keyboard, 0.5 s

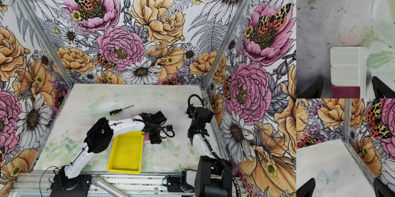R 324 695 501, 40 29 87, 91 -2 -41, 93. L 73 877 398, 33 94 3, 12 -1 -99, 83. Camera 895, 1 77 64, 100 -1 0

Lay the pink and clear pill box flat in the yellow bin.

L> d1 r14 w1 x57
